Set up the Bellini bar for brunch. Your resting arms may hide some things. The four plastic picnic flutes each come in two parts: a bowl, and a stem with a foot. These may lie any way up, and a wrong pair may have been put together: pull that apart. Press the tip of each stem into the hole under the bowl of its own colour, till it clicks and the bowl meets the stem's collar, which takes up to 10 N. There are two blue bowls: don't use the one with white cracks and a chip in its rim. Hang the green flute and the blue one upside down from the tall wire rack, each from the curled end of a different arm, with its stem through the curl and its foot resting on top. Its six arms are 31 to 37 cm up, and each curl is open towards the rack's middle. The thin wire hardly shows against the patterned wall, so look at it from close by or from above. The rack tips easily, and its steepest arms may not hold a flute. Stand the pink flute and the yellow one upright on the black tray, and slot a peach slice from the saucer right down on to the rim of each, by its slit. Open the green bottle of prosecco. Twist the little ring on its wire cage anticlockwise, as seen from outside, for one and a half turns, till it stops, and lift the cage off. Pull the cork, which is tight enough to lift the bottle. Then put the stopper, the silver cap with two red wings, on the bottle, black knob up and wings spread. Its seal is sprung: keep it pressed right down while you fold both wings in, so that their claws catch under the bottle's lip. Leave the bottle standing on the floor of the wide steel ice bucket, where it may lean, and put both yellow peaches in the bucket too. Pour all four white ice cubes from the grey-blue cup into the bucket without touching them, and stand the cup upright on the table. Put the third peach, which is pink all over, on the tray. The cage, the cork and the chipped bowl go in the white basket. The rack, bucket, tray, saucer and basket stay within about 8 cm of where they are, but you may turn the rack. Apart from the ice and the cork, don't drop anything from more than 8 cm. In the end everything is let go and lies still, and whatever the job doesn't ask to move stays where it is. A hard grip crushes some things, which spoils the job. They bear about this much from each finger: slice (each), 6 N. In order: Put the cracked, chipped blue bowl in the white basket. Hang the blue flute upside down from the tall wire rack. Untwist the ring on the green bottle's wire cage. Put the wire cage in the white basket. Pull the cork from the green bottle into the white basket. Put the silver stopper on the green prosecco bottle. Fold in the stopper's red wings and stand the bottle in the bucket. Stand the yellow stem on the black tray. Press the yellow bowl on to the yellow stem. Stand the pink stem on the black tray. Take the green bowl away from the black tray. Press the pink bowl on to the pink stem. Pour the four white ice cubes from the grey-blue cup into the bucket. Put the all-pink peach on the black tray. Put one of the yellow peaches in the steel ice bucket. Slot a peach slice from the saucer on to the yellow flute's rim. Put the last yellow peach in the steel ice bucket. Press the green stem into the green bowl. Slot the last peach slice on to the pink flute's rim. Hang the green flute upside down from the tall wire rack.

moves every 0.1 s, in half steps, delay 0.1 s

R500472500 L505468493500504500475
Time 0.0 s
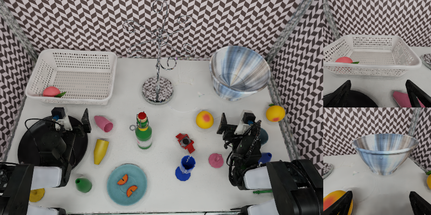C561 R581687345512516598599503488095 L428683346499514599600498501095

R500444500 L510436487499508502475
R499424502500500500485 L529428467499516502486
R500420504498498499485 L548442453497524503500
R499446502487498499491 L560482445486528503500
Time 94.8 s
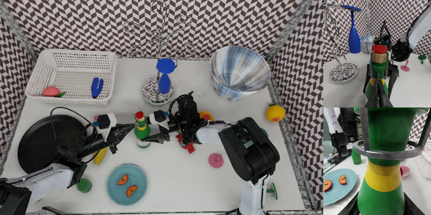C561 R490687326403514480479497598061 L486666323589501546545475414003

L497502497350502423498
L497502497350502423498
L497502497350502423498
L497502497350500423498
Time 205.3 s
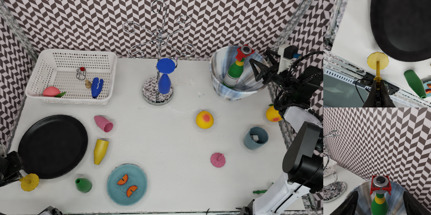C561 R596648387448498585585499552075 L396682288502600499580499560007

L493462564500510500494
L491456579500516500494
L493464564500514500494
L490482561500516500494
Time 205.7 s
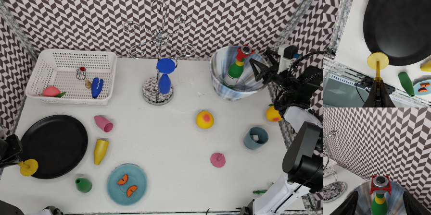C561 R596648387448498585585499552075 L395677299502600499584499554007

L488494564498518499494
L483500582498524499494
L484500565500520500494
L483508562502520501494
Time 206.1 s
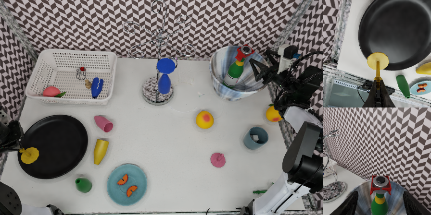C561 R596648387448498585585499552075 L393678309503600496588499547007

L478518562502522501494
L473526580502526501494
L477524571504522502494
L481526561506522502494
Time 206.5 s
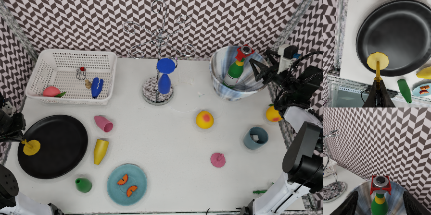C561 R596648387448498585585499552075 L390683318504600493592499539007

L484524550506520502494
L485524548506518502494
L485526546506516502494
L488522540506514502494
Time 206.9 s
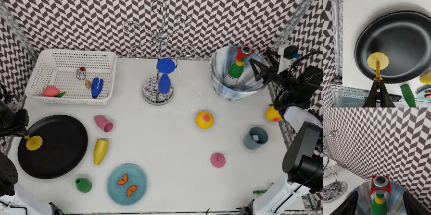C561 R596648387448498585585499552075 L389688323505600492594498533007

L491510533507512503494
L491506527507510503494
L493508521507508505494
L495512517506506502494
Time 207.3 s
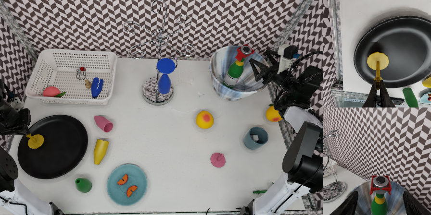C561 R596648387448498585585499552075 L388689325504600494595498531007

L496518514504506502494
L498524510
L499522508
L499518508
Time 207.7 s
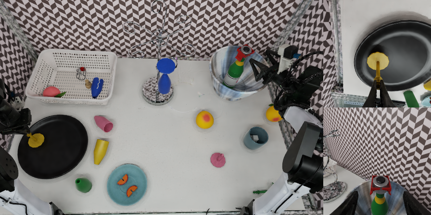C561 R596648387448498585585499552075 L388691326503600495595498530007

L499512508
L500510506
L500510504
L500508504
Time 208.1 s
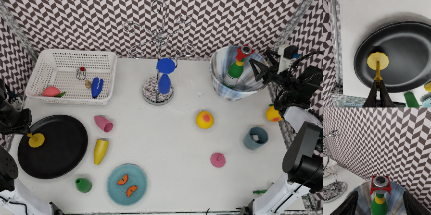C561 R596648387448498585585499552075 L387692326503600495595498530007

L500508504
L500508504
L500508504
L500508504
L500508504
L500506504
L500506504
L501506503
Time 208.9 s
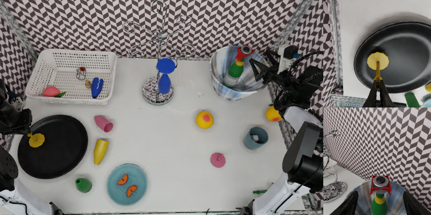C561 R596648387448498585585499552075 L387692326503600495596498529007

L501504503
L501502503
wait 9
L502504501
L504508500
L505510498
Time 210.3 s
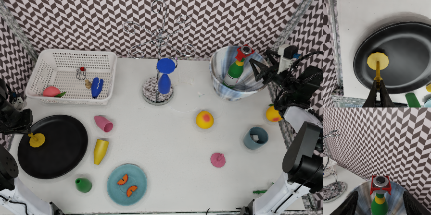C561 R596648387448498585585499552075 L388693327503600495596498528007

L506512496
L503506499
hold
L499498502501498503526
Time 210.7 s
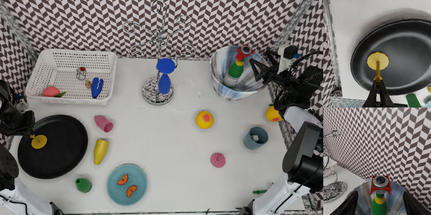C561 R596648387448498585585499552075 L388695326504600494596498527007

L500496500502498501526
L500498500502498501520
hold
hold
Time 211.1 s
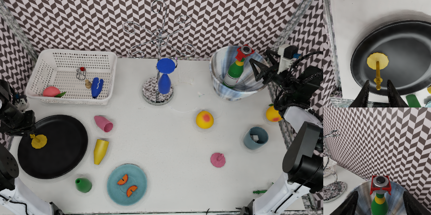C561 R596648387448498585585499552075 L389695327503600495596498527031

L501496498
L501480498
L501464498
L501448498
L499434502
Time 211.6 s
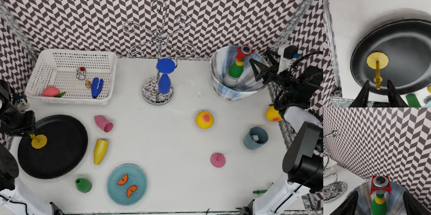C561 R596648387448498585585499552075 L389694326504600494596498527031

L528440494504504502538
L561452484502512501538
L586460475504516502521
L571464475504512502500
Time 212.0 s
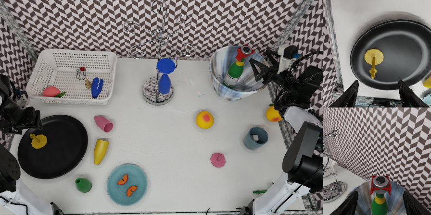C561 R596648387448498585585499552075 L396689327503600495598498520069

L566468477506510502500
L568476483506510500500
L580482479506512500500
L564480487508508501500
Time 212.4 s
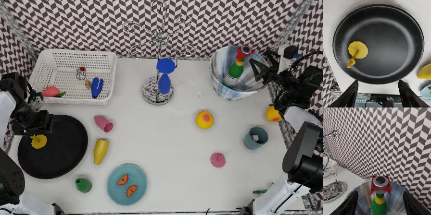C561 R596648387448498585585499552075 L408687323503600494599498510069

L562478491510508502500
L566480493512508503500
L579484487510510502500
L564482492511508500500
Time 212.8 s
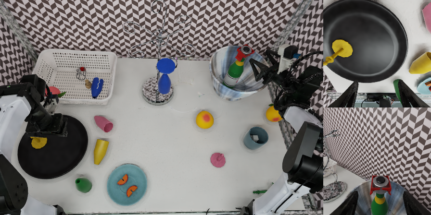C561 R596648387448498585585499552075 L420686321502600496600498501069

L561482493511506500500
L566484493511506500500
L578486489511508500500
L564484492511508500500
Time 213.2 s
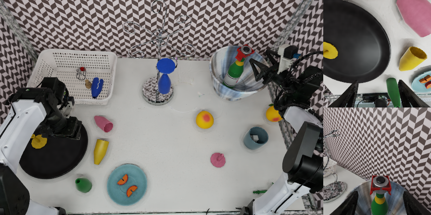C561 R596648387448498585585499552075 L432686319501600497600498492069

L560486492511506500500
L561490493511506500500
L564494492511506500500
L561492493511506500500
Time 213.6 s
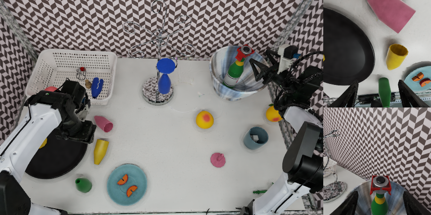C561 R596648387448498585585499552075 L444687317501600499598499483069

L539502499511502500500
L523508503511498500500
L511514505509498499500
L508510506509498499500
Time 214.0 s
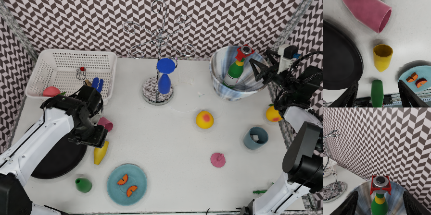C561 R596648387448498585585499552075 L449690316501600499598499479069

L507506509511498500500
L508506508509498499500
L508506508509498499500
L508506508509498499500
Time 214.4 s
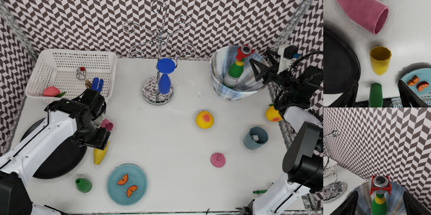C561 R596648387448498585585499552075 L451692316502600501597499478069

L508506508506498500500
L504502506506498500500
L501498507506496500500
L498498506504496502500
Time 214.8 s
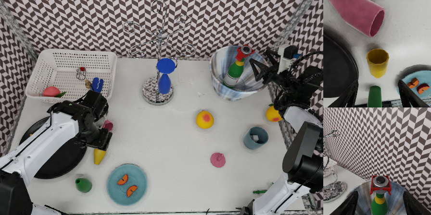C561 R596648387448498585585499552075 L452694316502600503597499477069

L497496503
L497494503
L497494503
L497494503
L497496503
L497494503
L498494504
L498496504
L498496504
L498494504
L501518509506500500500
L505542515511500500500
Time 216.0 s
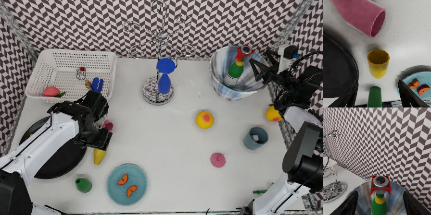C561 R596648387448498585585499552075 L452694317502600503597499477069

L505558515511502500500
L507558520511502500500
L506550526512500498500
L506546526510500498500
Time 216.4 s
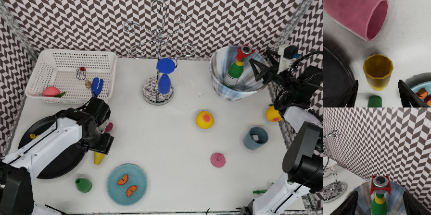C561 R596648387448498585585499552075 L452703317501600505597500476069

L504528521509500499500
L504514517507500499500
L501502513507500499460
L501500509504500500460
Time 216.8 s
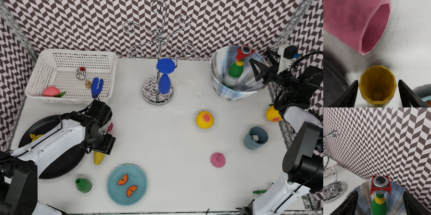C561 R596648387448498585585499552075 L453707319502600507597500476052

L500500506502500501460
L498500504502500501460
L498500504502500501460
L498500504502500501460
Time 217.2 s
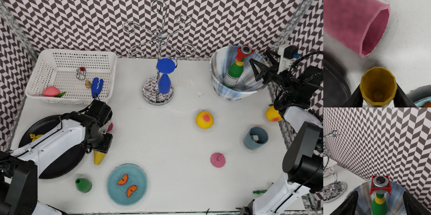C561 R596648387448498585585499552075 L453707319502600507597500476046

L498478504
L498456504
L498434504
L500414506
L500428506
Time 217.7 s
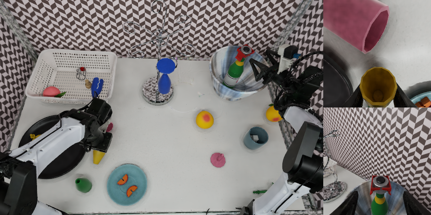C561 R596648387448498585585499552075 L453702319502600506597500476046

L498450499
L496472494
L497480497
L499480502
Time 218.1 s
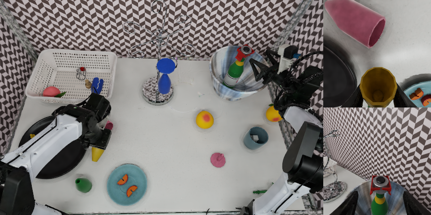C561 R596648387448498585585499552075 L453699319501600506597500476046

L500480504
L500480504
L500480504
L500480504
L501480507505500498490
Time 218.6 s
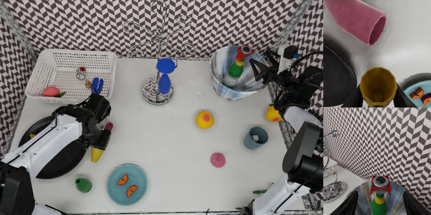C561 R596648387448498585585499552075 L452698318501600506597500476046

L501480507505500498490
L501480507507500499490
L501480507507500499490
L488468508521498496490
L474456506537494494490
L462448504548492494490
L454448507552492494490
L454450516554490494490
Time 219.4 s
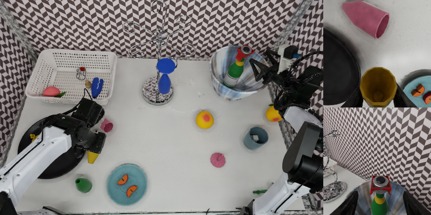C561 R596648387448498585585499552075 L448692316504597523598501479046

L456454518554490494490
L457450519556492495490
L457446521559492494490
L456442523559492494490
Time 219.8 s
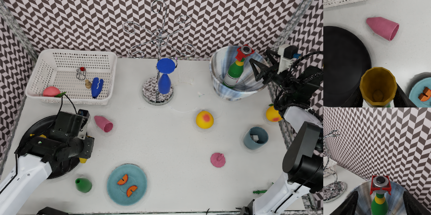C561 R596648387448498585585499552075 L441687315505589546599502485046

L458440524559492494490
L460438524559494494490
L465436522559494494490
L466434520559496494490
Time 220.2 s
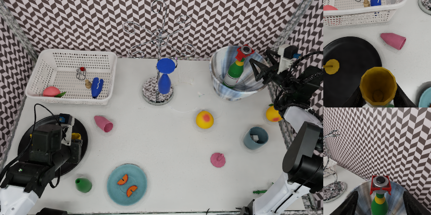C561 R596648387448498585585499552075 L433680315502574567600503494046

L468430519561498493490
L468428519561498493490
L470426520562500496490
L473428519562500496490
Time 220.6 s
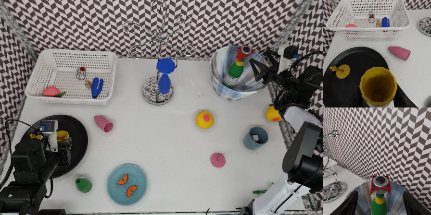C561 R596648387448498585585499552075 L425674314499555584600501501046

L475434518560502497490
L482442516550504499490
L495454517541508500490
L506464518533510503490
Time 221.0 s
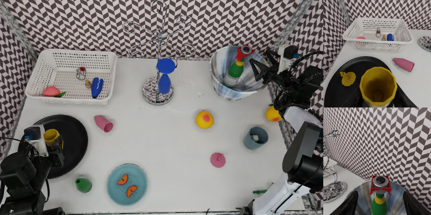C561 R596648387448498585585499552075 L420671315496539592600498505046

L507474514529508503490
L506476511526506504490
L502476510526504504490
L501476509525504502490
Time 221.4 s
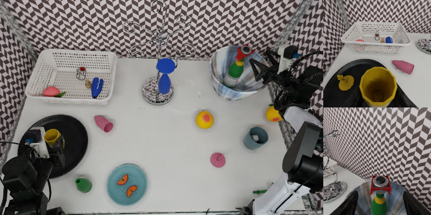C561 R596648387448498585585499552075 L421674315498534594600498503046

L501476509523504501490
L501470509523502503490
L502464510521504502490
L503462508521504502490
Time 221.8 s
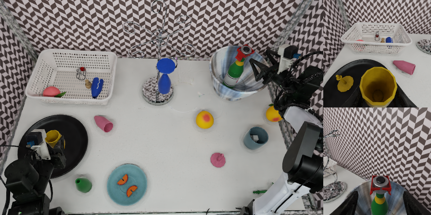C561 R596648387448498585585499552075 L421675315498532595600498503046

L501464507518502503490
L503466508516502502490
L501468507514502502490
L500468506514502502490
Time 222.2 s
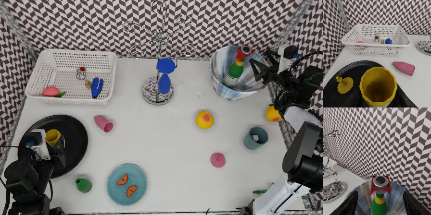C561 R596648387448498585585499552075 L421675315498530595600498503046

L500468506514502502490
L501468507514502502490
L501470507514502502490
L501470507514502502490
L501468507514502502490
L501470507514502502490
L501470507514502502490
L500468506514502502490
L474466515514502502490
L449464524514502502490
L428462533514504504490
L433448537518510508490
L441424543527518513490
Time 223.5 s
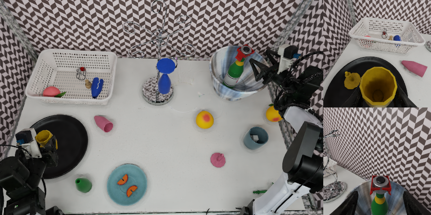C561 R596648387448498585585499552075 L409680317493538592599492511046

L440412546532518518490
L438414546529518519490
L439422542526516520490
L458428533525516519490
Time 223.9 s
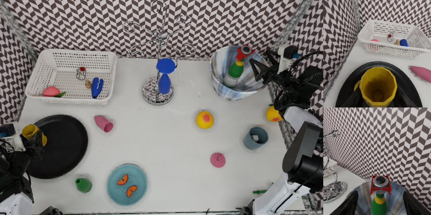C561 R596648387448498585585499552075 L397677322496535593599489509046

L464434528524514521490
L468440526520514519490
L467448523517510516490
L474458520517510516490
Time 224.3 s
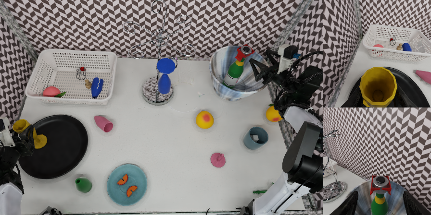C561 R596648387448498585585499552075 L391675325497532595599491506046

L485466515517508516490
L488474512515508515490
L492472510515508515490
L495476507514506514490
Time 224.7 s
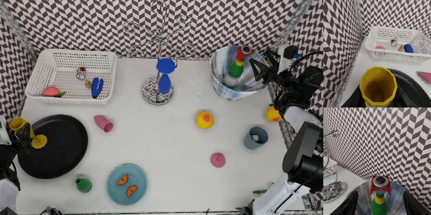C561 R596648387448498585585499552075 L390675326498531595600492505046

L498482506512506514490
L498490504511506511490
L499496502509506510490
L501492503510506508490
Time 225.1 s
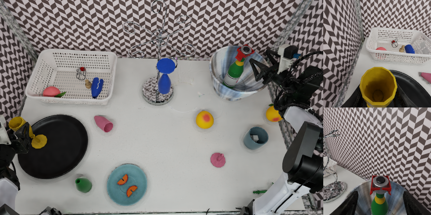C561 R596648387448498585585499552075 L389676327498530595600494504046

L501484503511506511490
L501480503511506511490
L502482501510506508490
L502484501510506508490
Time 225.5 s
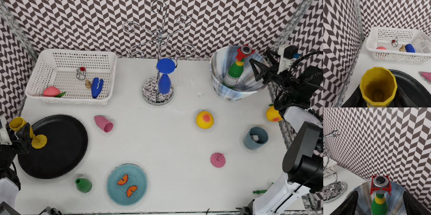C561 R596648387448498585585499552075 L389676327498529596600494504046

L502484501510504508490
L502484501510504508490
L500484500508504508490
L499482502508504508490
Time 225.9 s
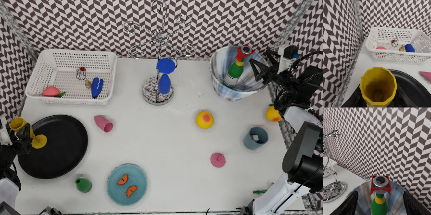C561 R596648387448498585585499552075 L389676327498529596600494504046

L499482502508504508490
L499482502508504508490
L499482502508504508490
L499482502508504508490
L494482504510504506490
L490482504509504504490
L490488504507502503490
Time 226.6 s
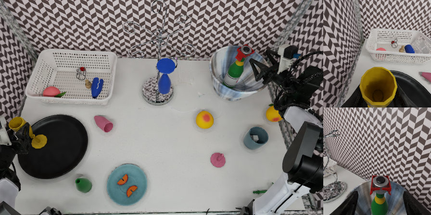C561 R596648387448498585585499552075 L388675327498526596600496503046

L494490504
L498488504
L498490504
L499492502
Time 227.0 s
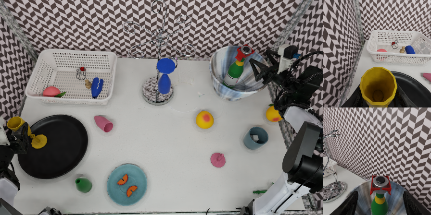C561 R596648387448498585585499552075 L388675327499525597600497502046

L499494502
L499494502
L499494502
L499494502
L499494502
L499494502
L499494502
L499496502
L497496501
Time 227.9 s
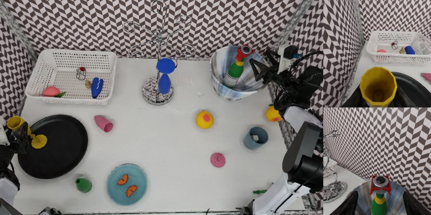C561 R596648387448498585585499552075 L388674327499524597600498502046

hold
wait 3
L500506500
L503512499
L503520497
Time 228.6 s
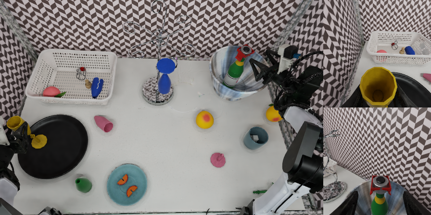C561 R596648387448498585585499552075 L388674327499524597600498502046

L504526495
L506534496
L506534496
L506532496
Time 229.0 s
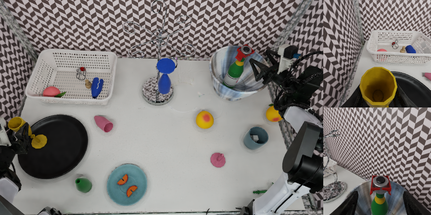C561 R596648387448498585585499552075 L388676327499523597600498502046

L507538494
L507538494495500496490
L506538492492498492490
L513556484485496485490
